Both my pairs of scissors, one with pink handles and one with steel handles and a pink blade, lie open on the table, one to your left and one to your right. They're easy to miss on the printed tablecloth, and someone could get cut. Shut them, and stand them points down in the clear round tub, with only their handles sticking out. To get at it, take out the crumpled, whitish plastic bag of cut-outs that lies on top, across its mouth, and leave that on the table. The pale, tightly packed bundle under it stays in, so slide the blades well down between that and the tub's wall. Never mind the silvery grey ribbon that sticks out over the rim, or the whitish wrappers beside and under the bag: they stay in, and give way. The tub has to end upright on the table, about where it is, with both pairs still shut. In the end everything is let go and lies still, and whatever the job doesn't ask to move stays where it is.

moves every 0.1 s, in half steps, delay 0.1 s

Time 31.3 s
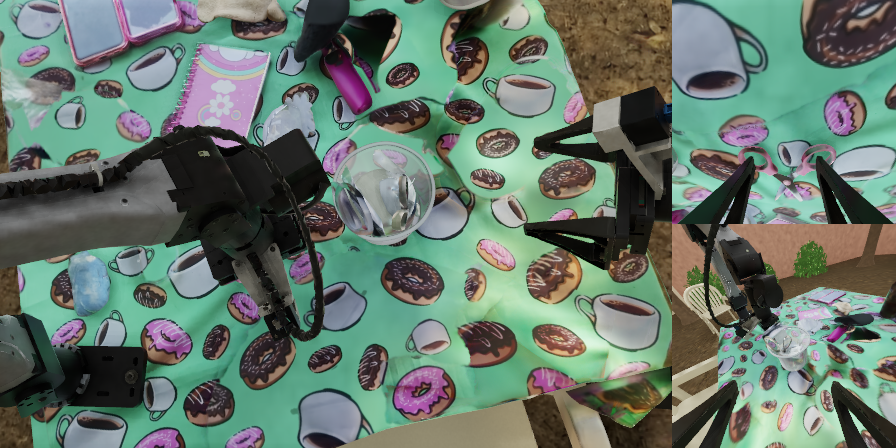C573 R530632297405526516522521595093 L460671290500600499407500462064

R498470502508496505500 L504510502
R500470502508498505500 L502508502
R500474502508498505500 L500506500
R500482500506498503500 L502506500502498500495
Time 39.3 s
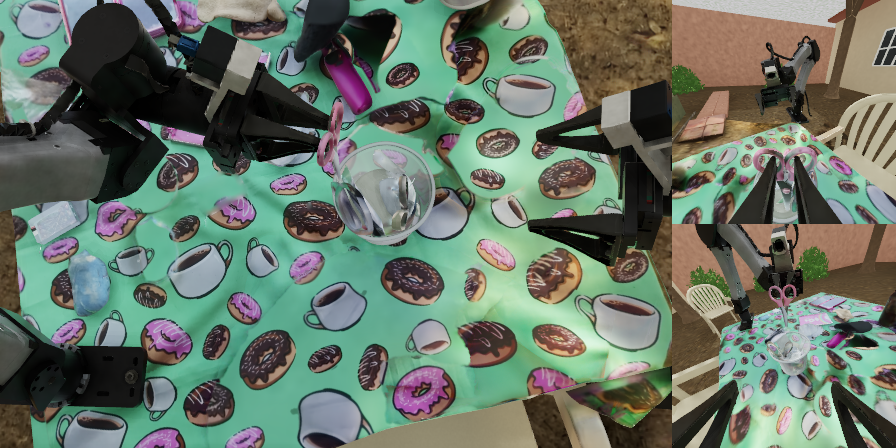C573 R530628297404523515520518596093 L486620305595500470470497405020

L500490500
L500494500
hold
hold
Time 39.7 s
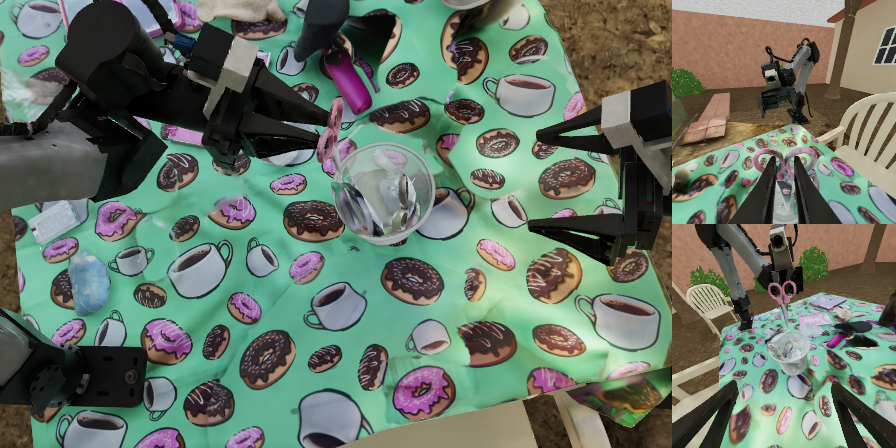C573 R530628297404523515520518596093 L486619305595499470470499405020

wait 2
L500508500
L502514500
L504524498
L506534499
L508550499
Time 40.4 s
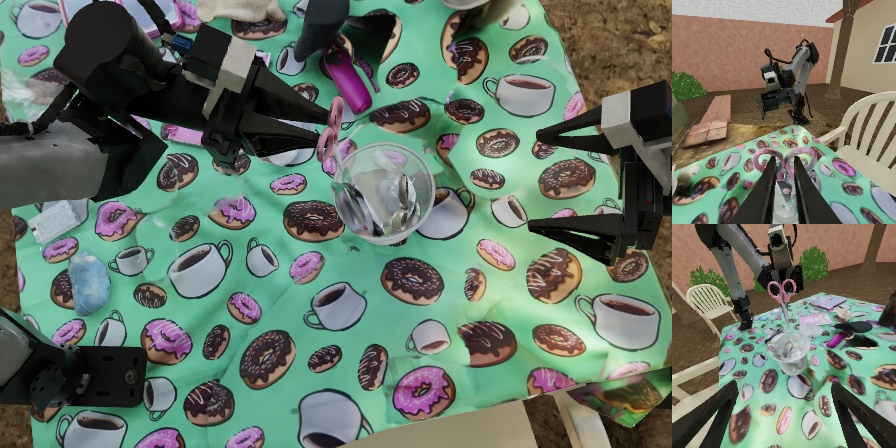C573 R530628297404523515520518596093 L486618305595499469469502405020

L506562501495498506500
L504572498495498506500
L502578496496498504500
L502582496
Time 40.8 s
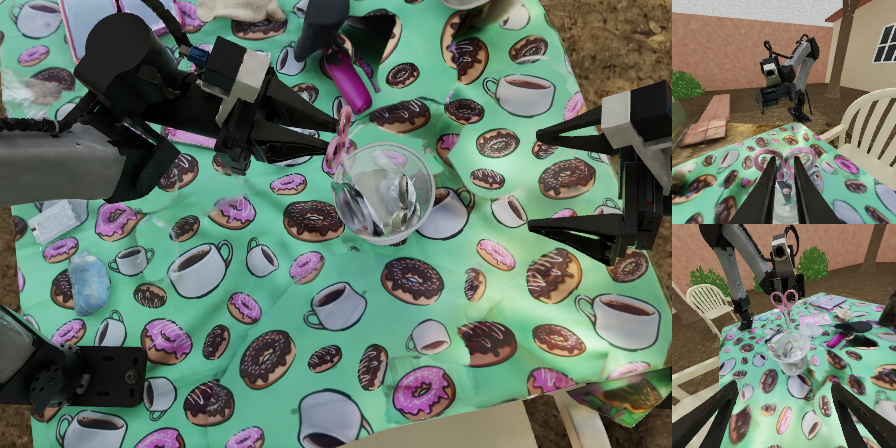C573 R530628297404523515520518596093 L488624306595499469469501405020

L502580496
L503572494
L501562494
L499554494
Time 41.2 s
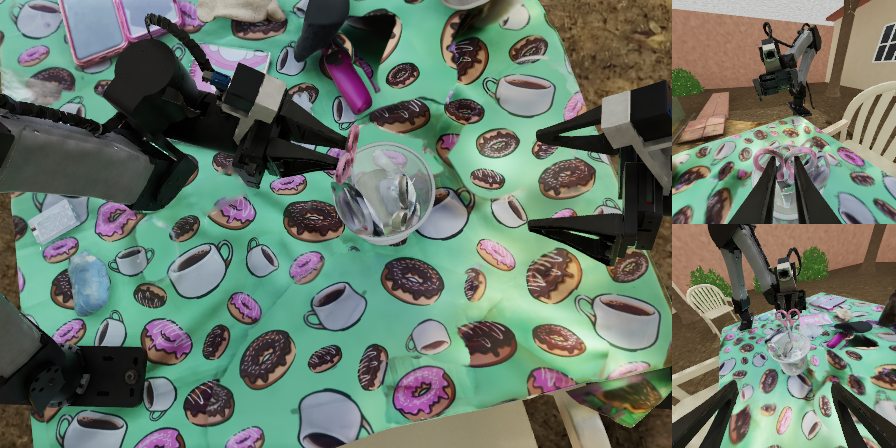C573 R530628297404523515520518596093 L489634306595499469469500405020

L497548494
L497544494
L497544492496498504500
L497544492493498505500
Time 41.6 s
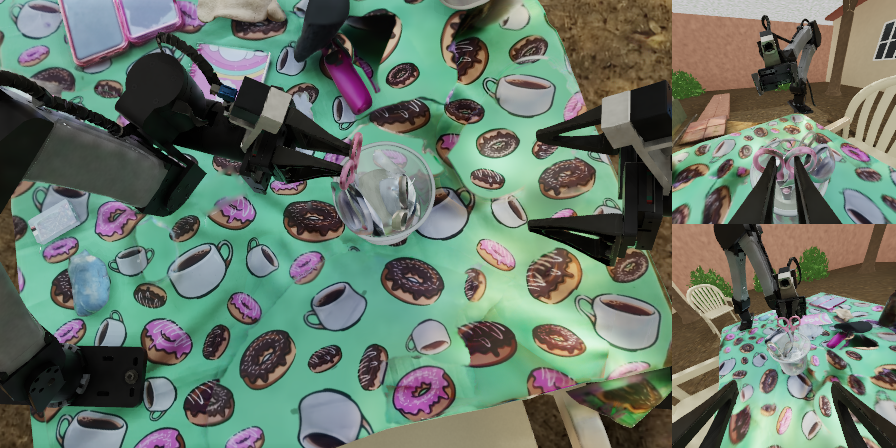C573 R530628297404523515520518596093 L489638306595498469469502405020

L497540492493498505500
L497542494493498505500
L497544494493498505500
L497544494493500505500
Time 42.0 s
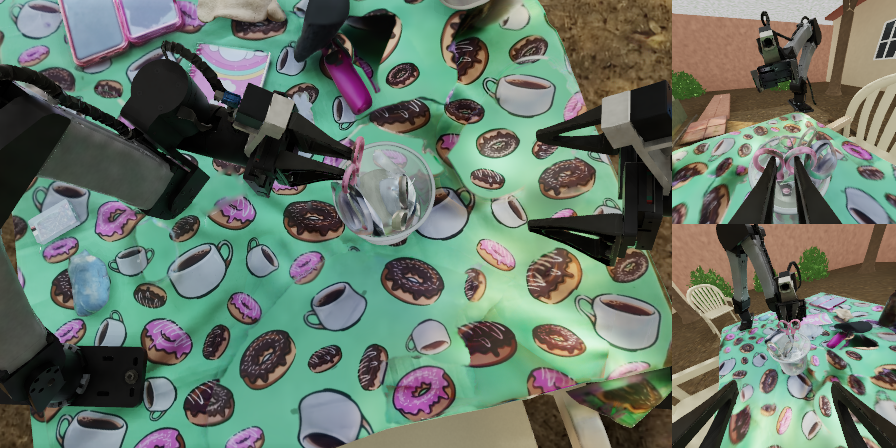C573 R530628297404523515520518596093 L490640306595498469469503405020

L497536494493500505500
L497528494493500505500
L495524493495500506500
L495524493495500506500
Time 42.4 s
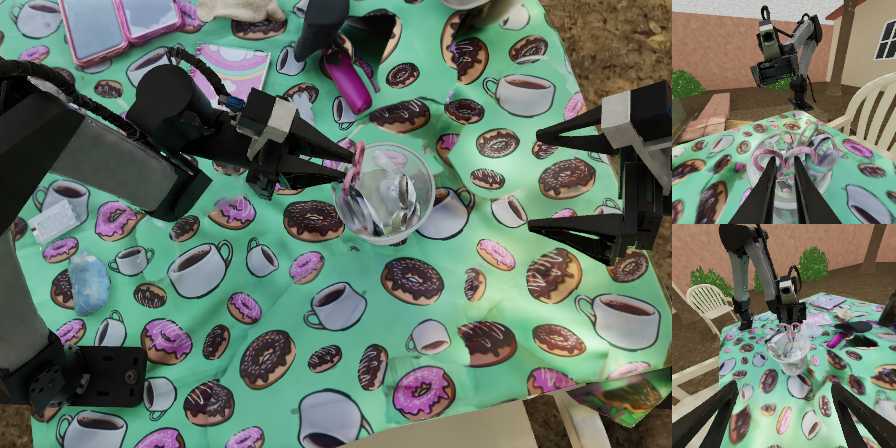C573 R530628297404523515520518596093 L490642305595499469469502405020

L495524493493500505500
L495524493493500505500
L497520494493500505500
L498512496
L500504498
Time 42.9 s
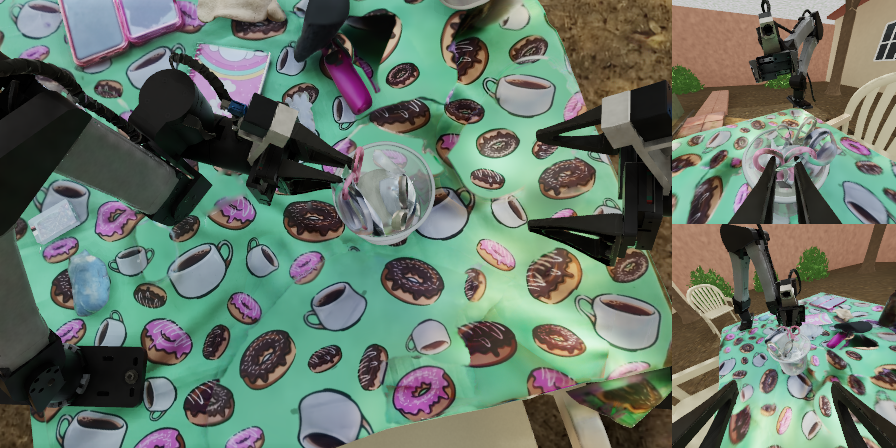C573 R530628297404523515520518596093 L489645305595500469469499405020

hold
hold
L500502500500498500514
L500502500500500500508
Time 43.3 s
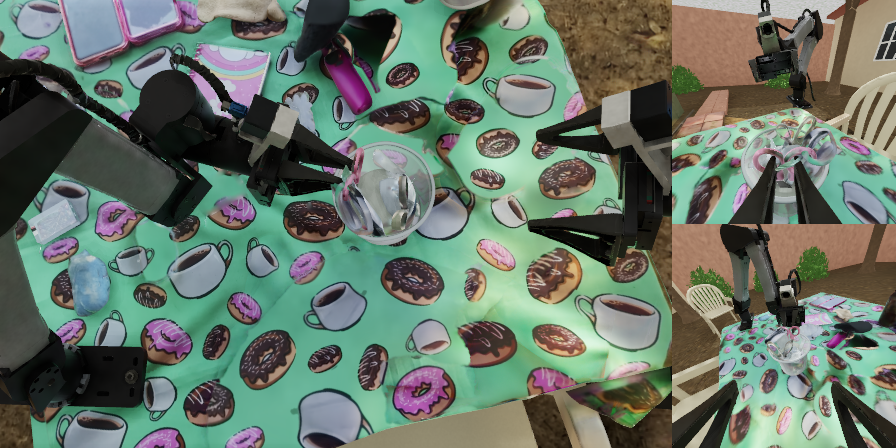C573 R530628297404523515520518596093 L489645305595500469469499405022

hold
hold
hold
hold
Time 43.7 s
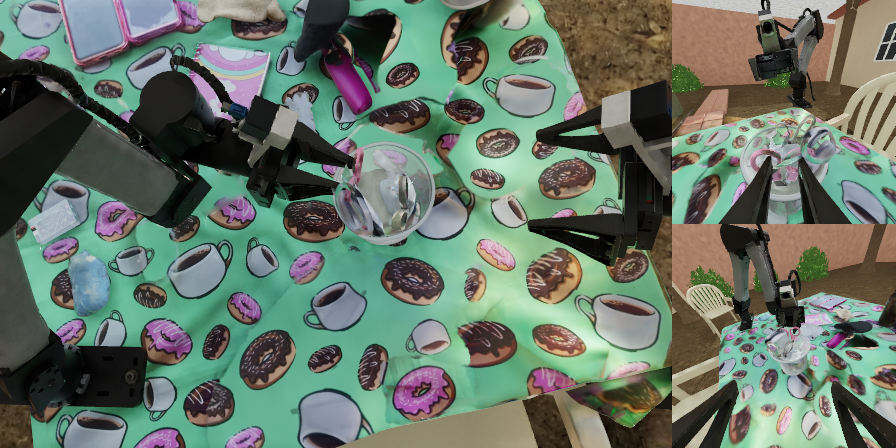C573 R530628297404523515520518596093 L489645304595500470470498405028

hold
L491498505
L481496508
L455492511500498498500
L428486517500494500500
L428484513
L429460505504492496532
L432446497506488497532
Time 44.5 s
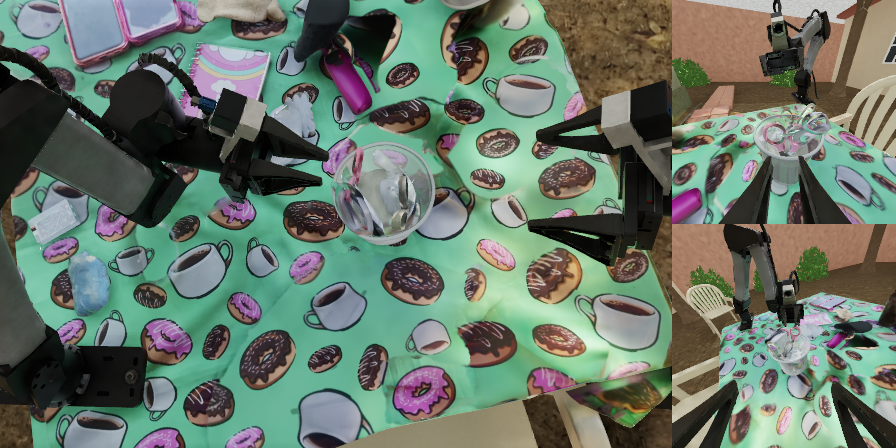C573 R530628297404523515520518596093 L480646308597501475475496403035

L428444495506482497518
L446454498506486497500
L454438497502480498534
L454416495500472500534
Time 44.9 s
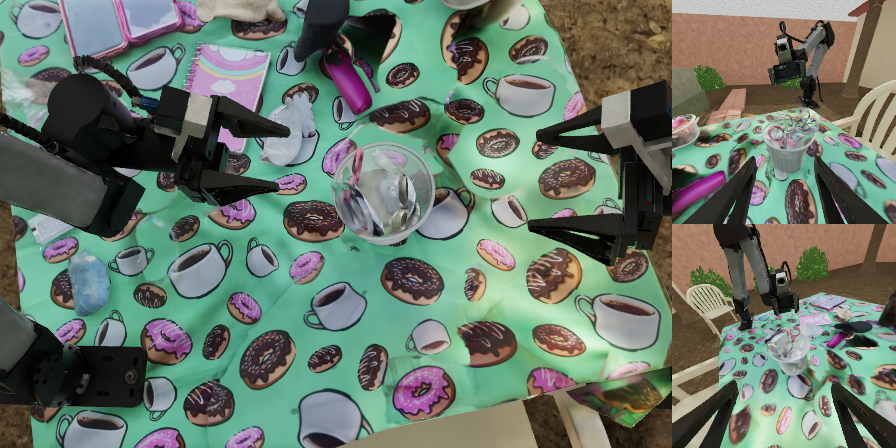C573 R530628297404523515520518596093 L471639308599500484484499401068

L462426496500476500518
L477456506498484500500
L493508511487490505500
L495524512483494506500
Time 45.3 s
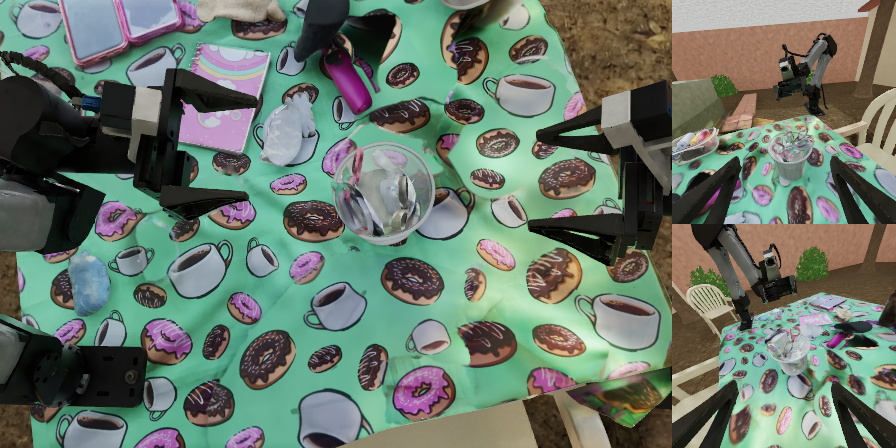C573 R530628297404523515520518596093 L466627306600498492492505400093

L493510507492494503500
L493504505496496502500
L494502503
hold
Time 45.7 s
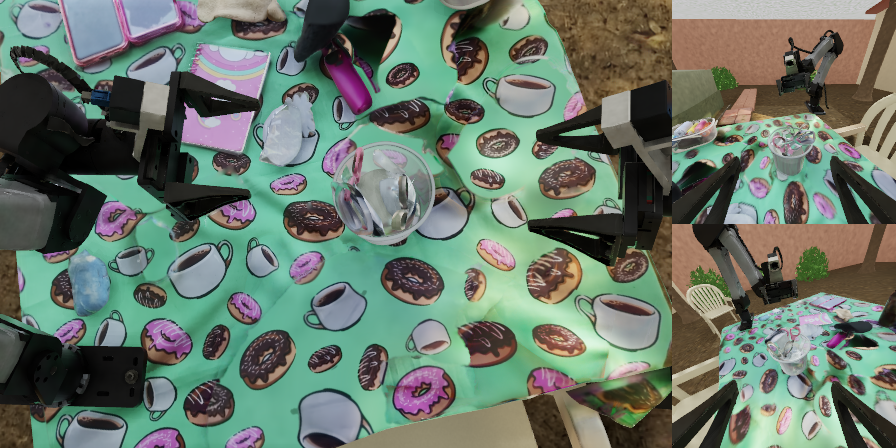C573 R530628297404523515520518596093 L466629307600500494494499400093

hold
L500496498
L500494498
L500494500
L500496500
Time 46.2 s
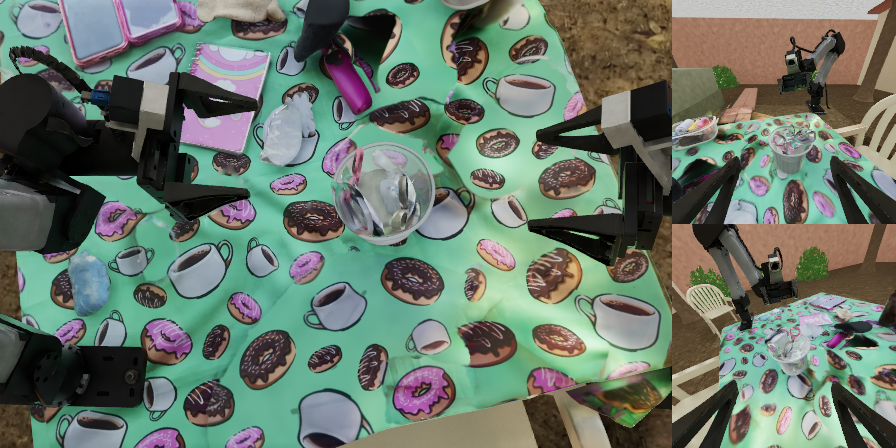C573 R530628297404523515520518596093 L465629307600500495495499400093

hold
hold
hold
hold
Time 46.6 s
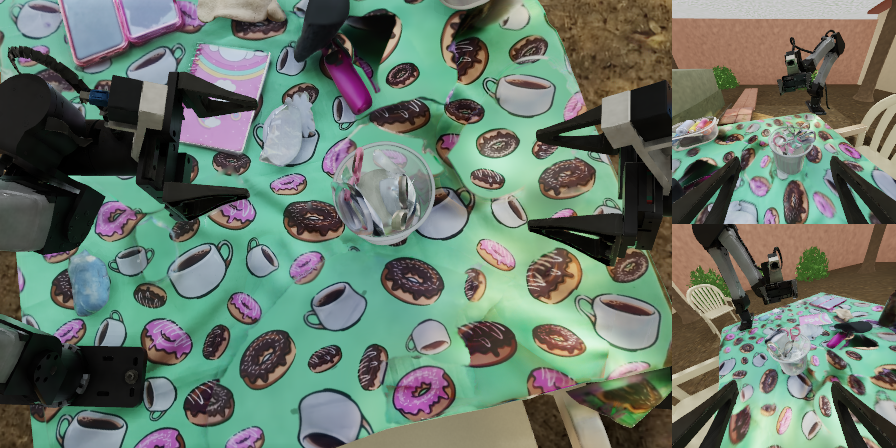C573 R530628297404523515520518596093 L465629307600500495495499400093

hold
hold
hold
hold
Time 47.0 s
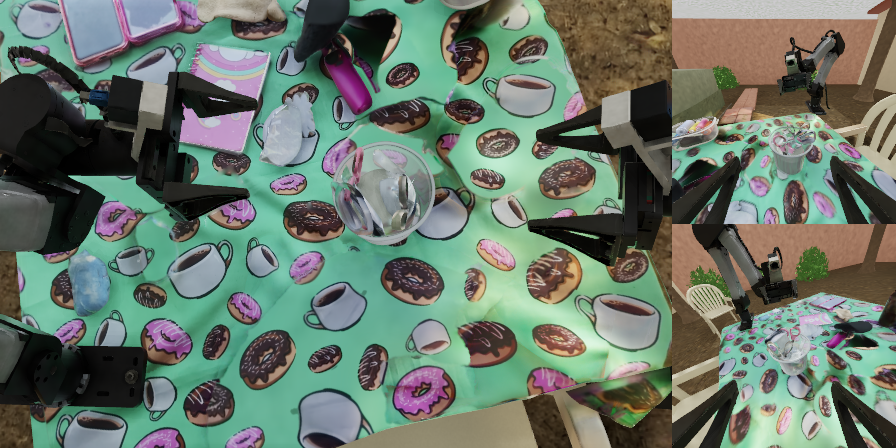C573 R530628297404523515520518596093 L465629307600500495495499400093

hold
hold
hold
hold
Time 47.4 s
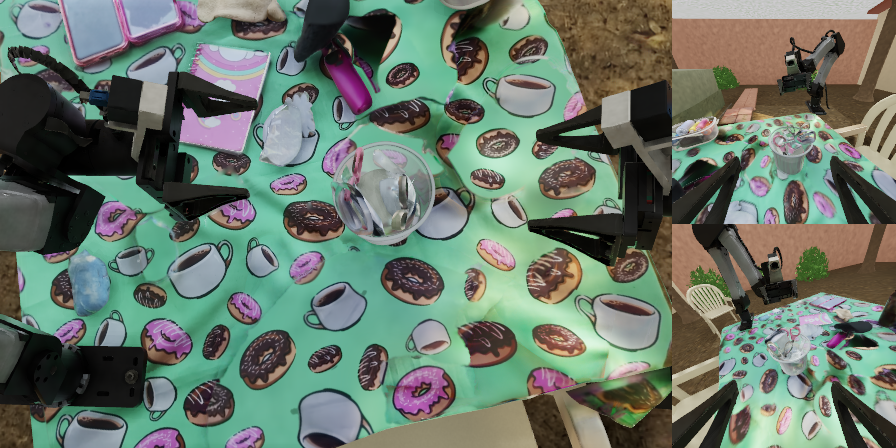C573 R530628297404523515520518596093 L465629307600500495495499400093

done
